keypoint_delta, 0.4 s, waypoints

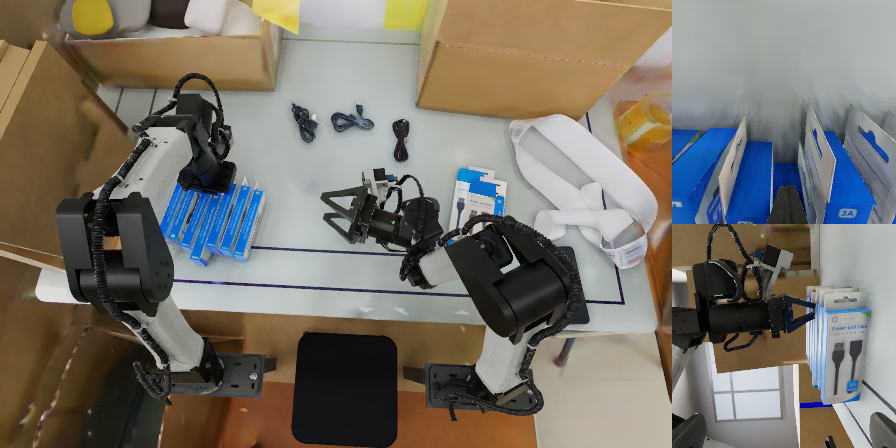R -13 694 274, -94 3 33, 2 100 -4, 94. L -255 761 345, -2 100 6, 98 3 -20, 0. Camera 817, 0 94 33, 100 0 0

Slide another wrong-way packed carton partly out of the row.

R498497500499497495498497499 L495477492507500496507501496
